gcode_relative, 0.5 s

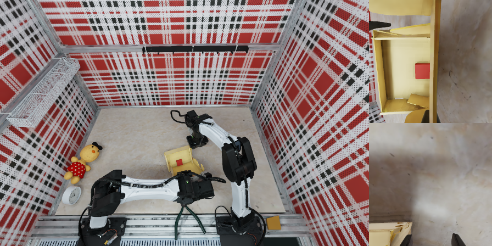R 365 -130 86, 10 3 -99, 34 -94 1, 40. L 195 -68 105, 74 4 -68, -66 -20 -73, 2. Camera -120 -68 875, 64 0 -77, -1 -100 -1

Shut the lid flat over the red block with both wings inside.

T1 G91 G1 X-5.4 Y7.3 Z-3.8 A-0.8 B0.6 C0.8 S40.0
T2 G91 G1 X-9.8 Y-2.7 Z-14.8 A2.8 B-2.1 C-1.2 S0.0
